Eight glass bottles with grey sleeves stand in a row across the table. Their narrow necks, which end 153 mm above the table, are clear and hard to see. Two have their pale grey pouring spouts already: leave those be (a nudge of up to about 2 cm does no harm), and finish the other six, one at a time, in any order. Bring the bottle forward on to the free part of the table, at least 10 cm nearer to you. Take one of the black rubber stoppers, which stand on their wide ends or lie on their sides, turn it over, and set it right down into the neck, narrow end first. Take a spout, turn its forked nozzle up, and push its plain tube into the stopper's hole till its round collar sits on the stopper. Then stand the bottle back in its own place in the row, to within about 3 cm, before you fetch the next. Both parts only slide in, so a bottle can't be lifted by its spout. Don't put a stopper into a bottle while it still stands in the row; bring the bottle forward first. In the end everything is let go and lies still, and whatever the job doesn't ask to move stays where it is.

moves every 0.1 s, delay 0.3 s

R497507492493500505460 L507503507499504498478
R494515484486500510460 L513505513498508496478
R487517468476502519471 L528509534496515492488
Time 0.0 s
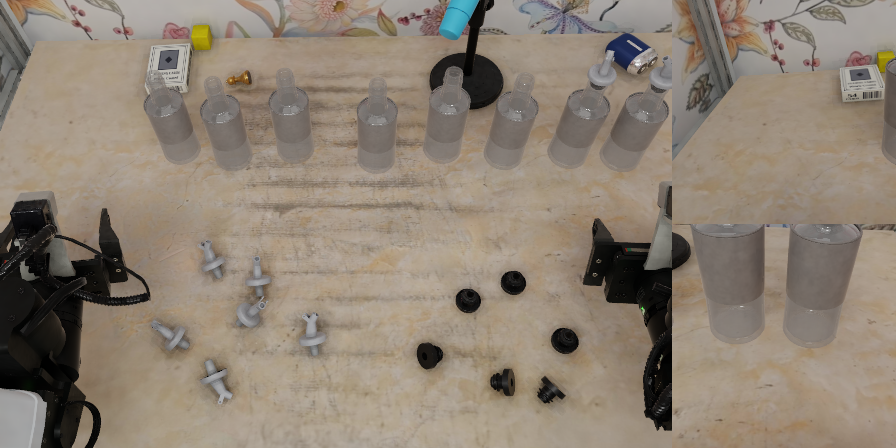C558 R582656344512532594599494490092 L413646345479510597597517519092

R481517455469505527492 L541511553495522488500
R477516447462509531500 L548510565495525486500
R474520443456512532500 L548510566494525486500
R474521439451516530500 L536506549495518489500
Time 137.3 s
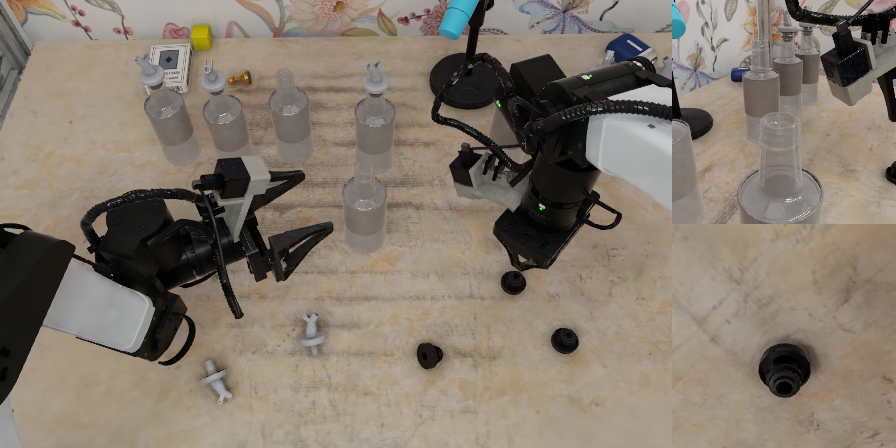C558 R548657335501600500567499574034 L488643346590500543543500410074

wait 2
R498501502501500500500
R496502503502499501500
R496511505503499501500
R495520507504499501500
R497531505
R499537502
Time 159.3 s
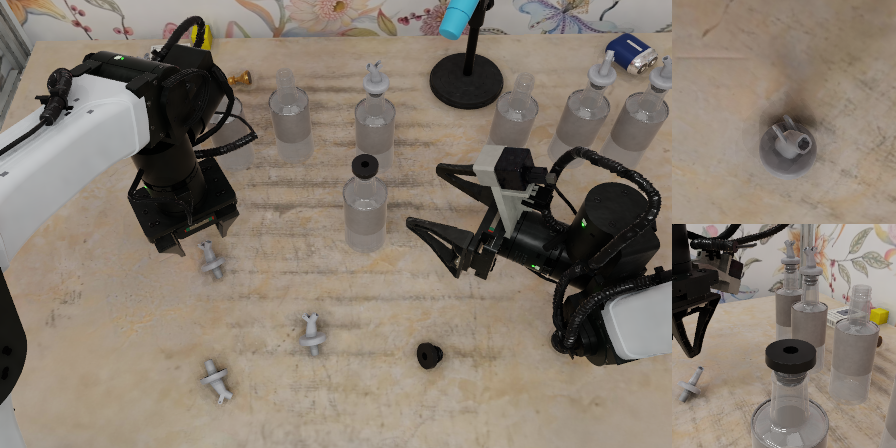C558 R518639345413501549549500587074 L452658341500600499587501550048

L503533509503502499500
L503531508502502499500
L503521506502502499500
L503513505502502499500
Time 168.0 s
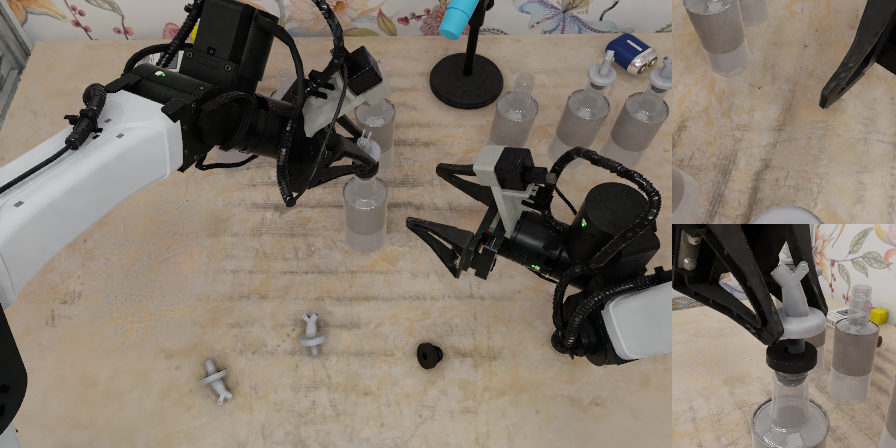C558 R518639345413501549549500587074 L503633354577561520524501403032

L498522498494499503490
L498522498494499503490
L497521497494499503490
L496521496493499503490
L495521495493499504490
L495520495493499504490
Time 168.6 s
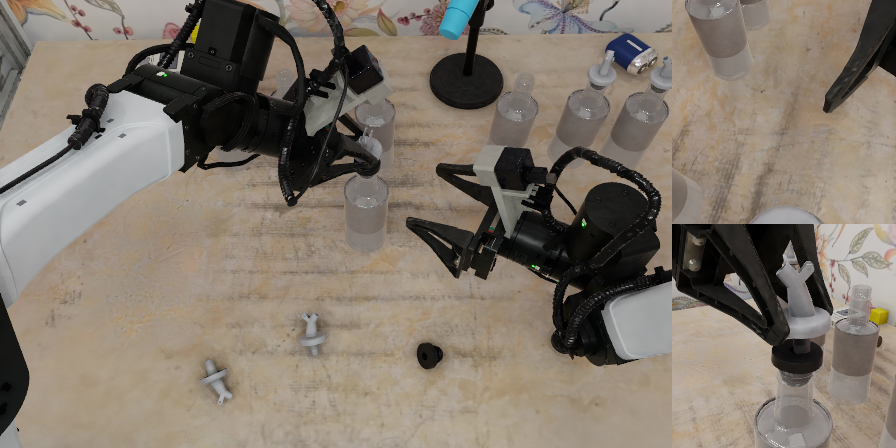C558 R518639345413501549549500587074 L503633355577560520524502403032

L494520495493498504490
L494520495493498505490
L494520495493498505490
L500500500500500500490
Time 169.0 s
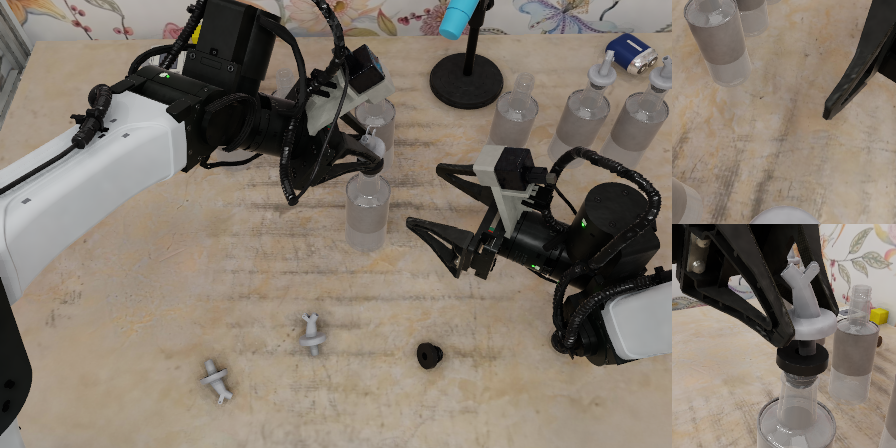C558 R518639345413501549549500587074 L504633355578559520523502403032

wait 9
L499500499
L498499498499499501490
L496494495
L494489493500498502490
L495486492501499501490
L496483491
L499482491
L502480492503500499490
L502480493504501499490
L501482494503501499490
L499485495502500499490
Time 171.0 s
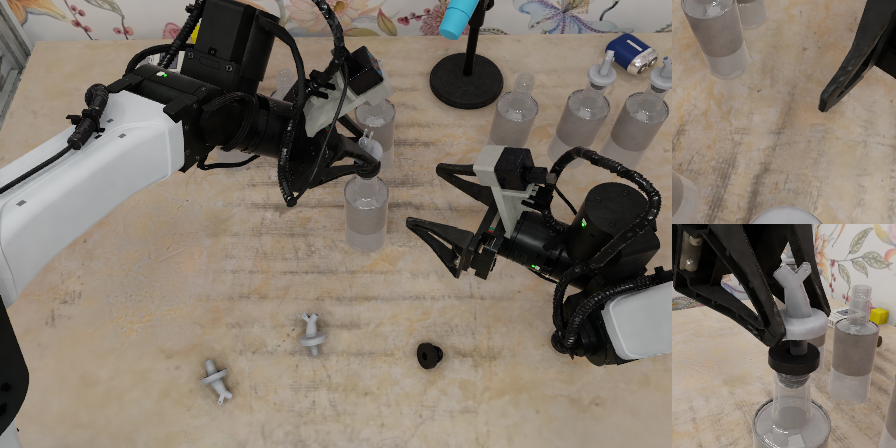C558 R518638345413501549549500587074 L503633354577560520524501403032

L498488496
L497489497
L497489497501500499490
L497490497
L497490497
L497489497
L498489496
L498489496
L498490496
L498490497
L500490498
L501490499
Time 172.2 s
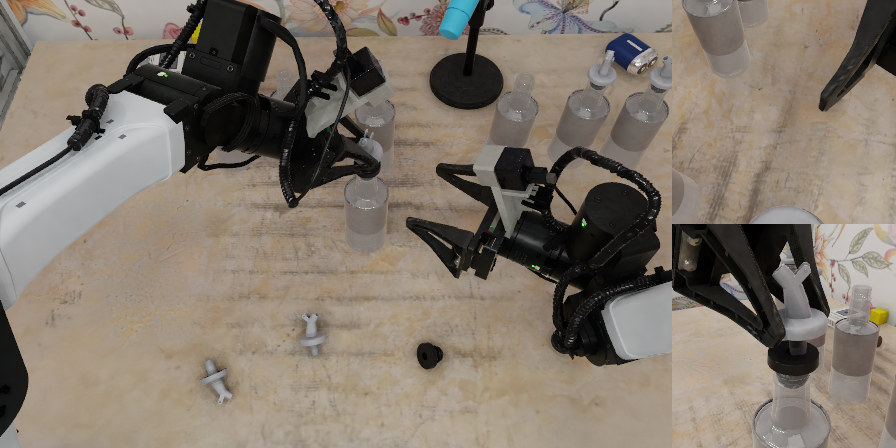C558 R518638345413501549549500587074 L503633354576561520524502403031

L501491500503500499490
L501491501503500498490
L501492502503500498490
L502492503503500498490
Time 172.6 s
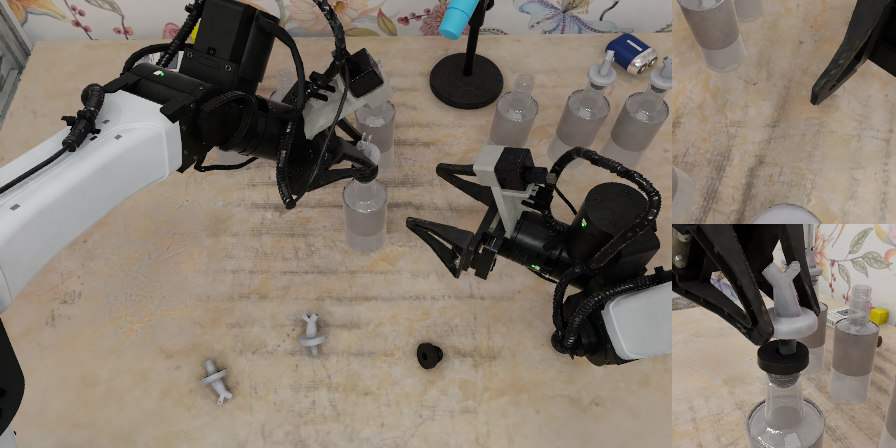C558 R518638345413501549549500587074 L502633353576562519524500403031

L503493503503500498490
L502493503503500498490
L502493504503500498490
L502492504503500498490
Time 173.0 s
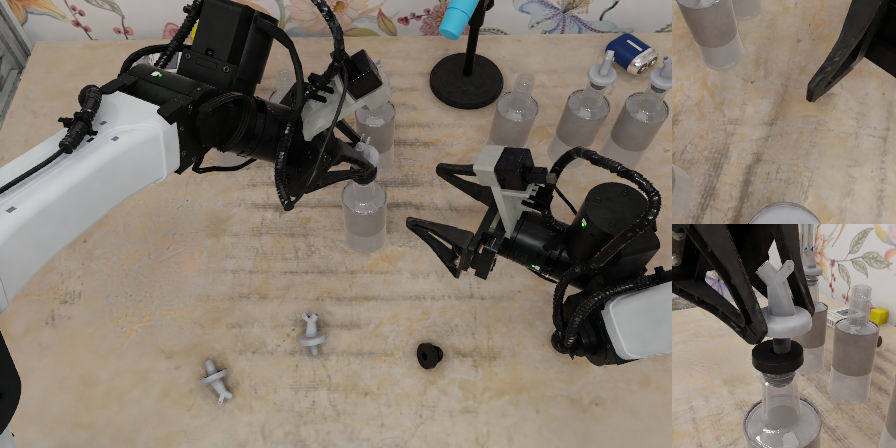C558 R518638345413501549549500587074 L502632352576562519524500403031

L503492504503500498490
L502493503
L501493502
L501495501
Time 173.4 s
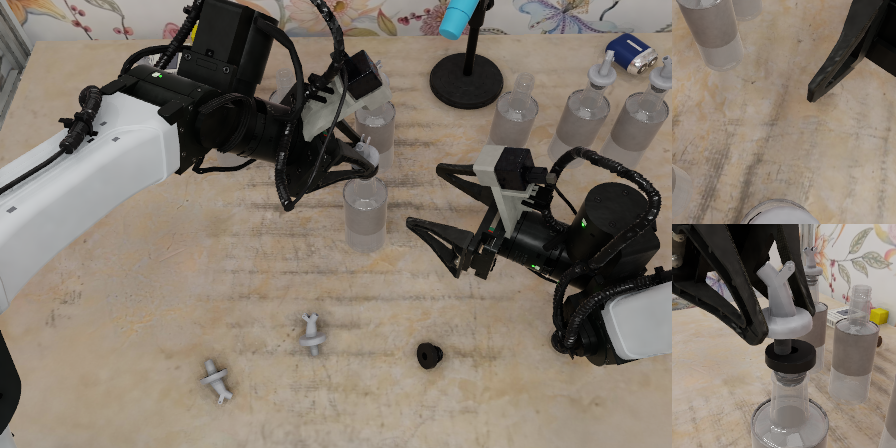C558 R518638345413501549549500587074 L502633352576562519524500403031

L501497501
hold
hold
hold
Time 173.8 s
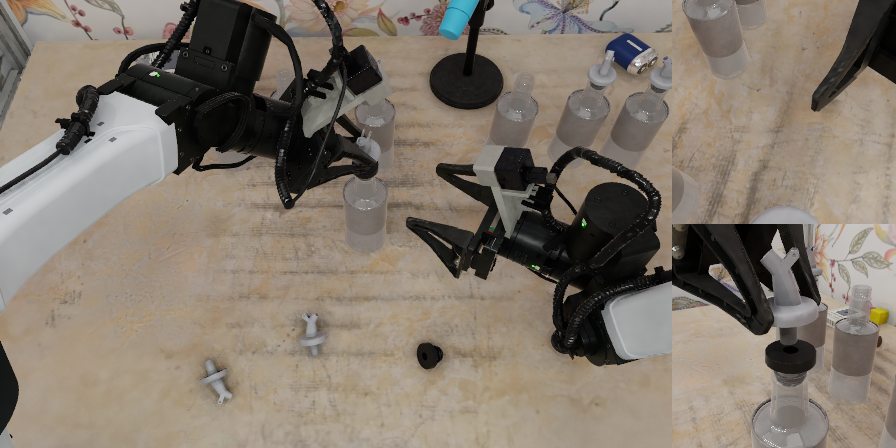C558 R518638345413501549549500587074 L502631353577561521524502403031

L501501500
L501503500499500501490
L501508501498500501490
L500513501497500502490
L500518502496500502490
L500524502494500503490
L500527502494500503490
L500529501493500503490
L500525501494500503490
L500521500495500502490
L500519500495500502490
L500519500495500502490
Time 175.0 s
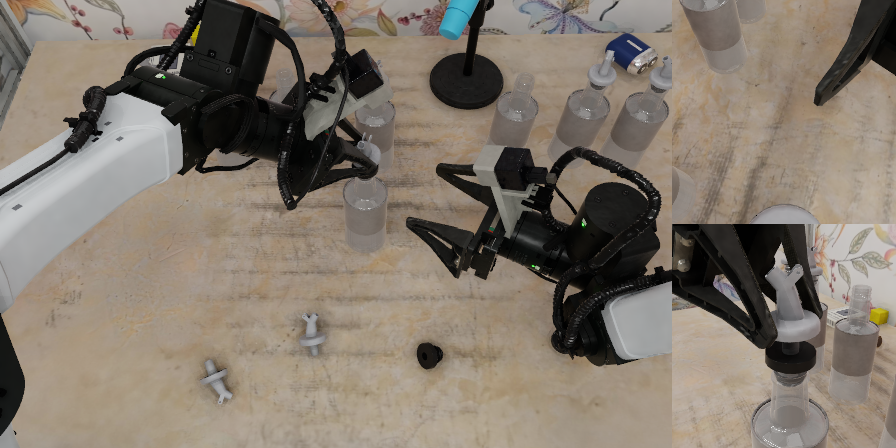C558 R518638345413501549549500587074 L503633353576562520525501403031

L500519500496500502490
L500519500496500502490
L500517500496500502490
L500512499497500501490
L500506499
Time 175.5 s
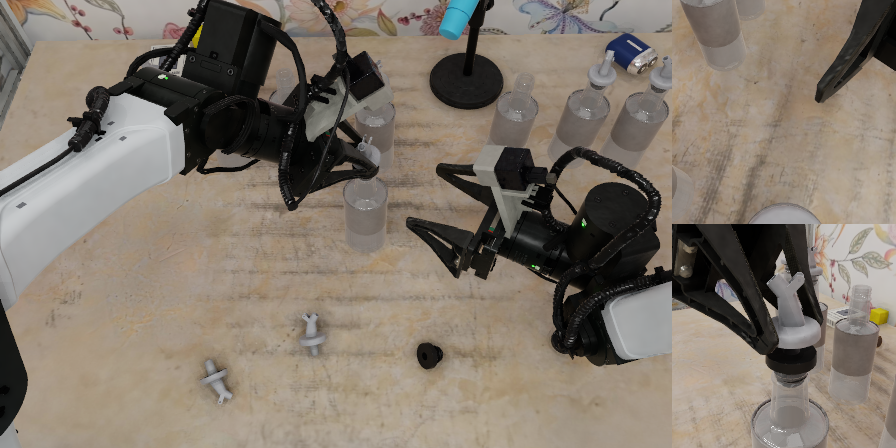C558 R518638345413501549549500587074 L503635354576562519525500403031

L499502498
L499502499
L500502498
L500501499
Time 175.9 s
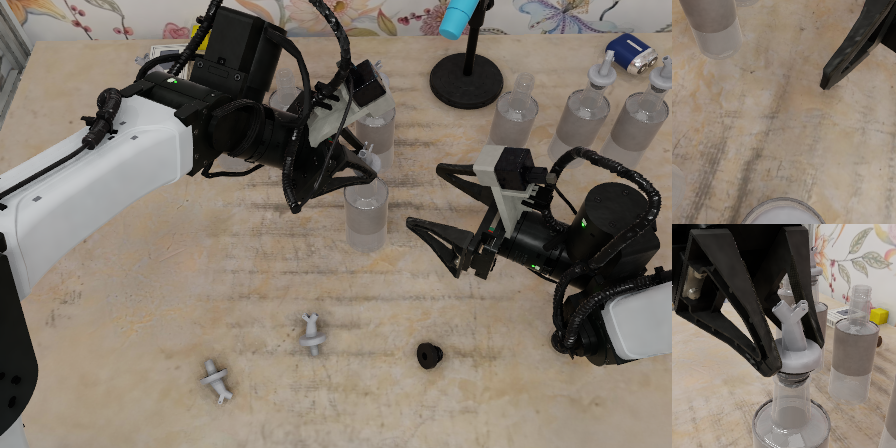C558 R518638345413501549549500587074 L503638354575564518525498403031

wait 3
R499517502497501495496 L499501499499500501525
R499535503495502489500 L499500499499500501525
R490549509492502485500 L499501499499500501519
R480558515490502483500 L500500500
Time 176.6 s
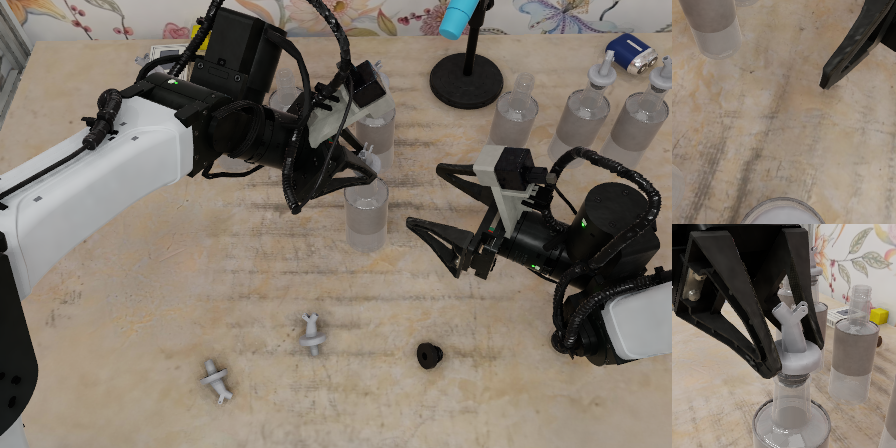C558 R518639345413501549549500587073 L503638354575563518525498403034

R468545521491502488500 L493493495500501501500
R461529521494501493500 L486487489499502501500
R464514518497501497500 L474472486
R469508517499501498500 L463456484
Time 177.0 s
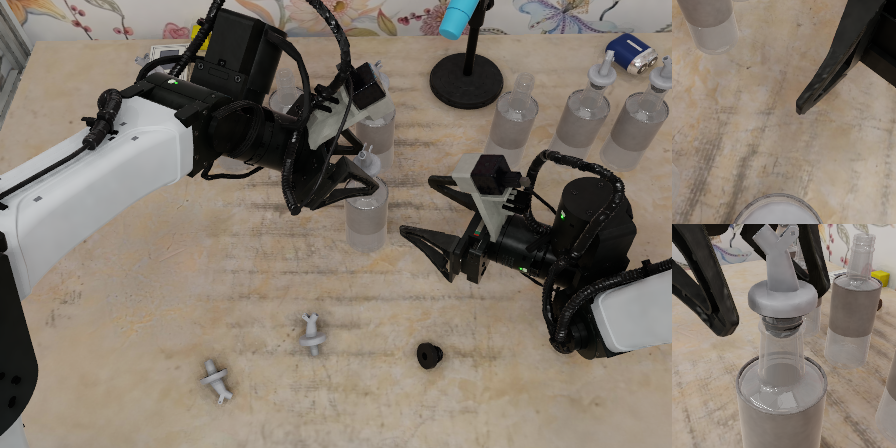C558 R515649348414513550550500586071 L503639353575564517525496403055

R479508512499500499500 L467449490505501498500
R486509508 L478448496508501497500
R492510504 L492462497507503497500
R494510501497500499500 L498475497505503497500
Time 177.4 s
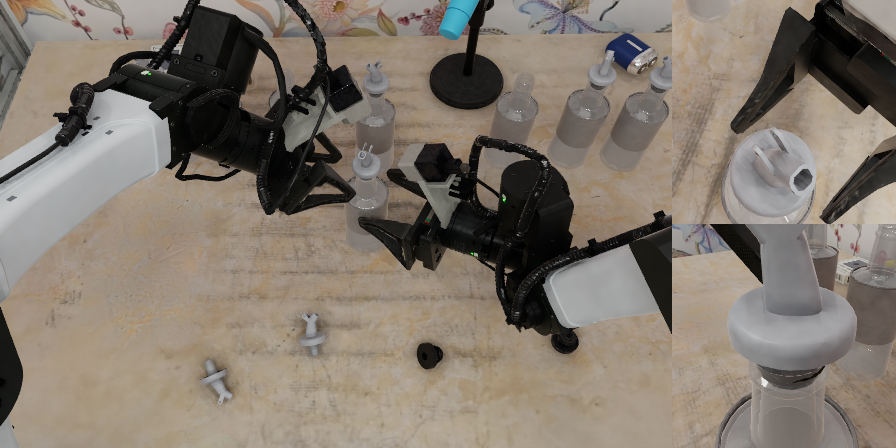C558 R505651353414516549549499587071 L496639351572568513526491404055

R494510500 L500481496504503498500
R495509500 L502481497505503498500
R495509501 L502481498506503498500
R495509501 L502480499506502497500
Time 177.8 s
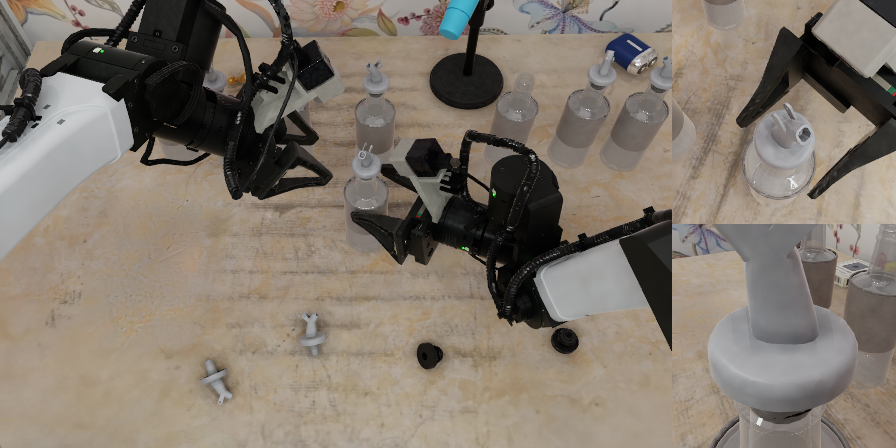C558 R503651355414516549549498587071 L490630351573566515527493404055

R495508500498500499463 L501481499506502498500
R497505500499500499463 L501483499505501498500
R499502501499500500480 L501489500503501499500
R500502501499500500481 L501497500
